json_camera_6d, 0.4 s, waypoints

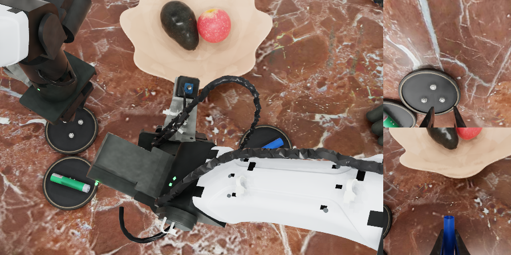R -26 10 696, -3 -37 93, 98 15 9, 14. L -192 -28 737, 1 38 92, 52 -79 32, 23. Camera 718, -1 -35 -94
{"right": {"position": [-0.026, 0.010, 0.696], "rotation": [0.174, -0.915, -0.364, 0.984, 0.152, 0.090], "gripper": 0.014}, "left": {"position": [-0.192, -0.028, 0.737], "rotation": [-0.855, -0.476, 0.204, 0.518, -0.792, 0.324], "gripper": 0.023}}

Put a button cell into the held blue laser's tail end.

{"right": {"position": [-0.078, 0.006, 0.625], "rotation": [-0.012, -0.769, -0.639, 0.866, -0.328, 0.378], "gripper": 0.007}, "left": {"position": [-0.193, -0.028, 0.740], "rotation": [-0.863, -0.467, 0.191, 0.505, -0.807, 0.307], "gripper": 0.023}}
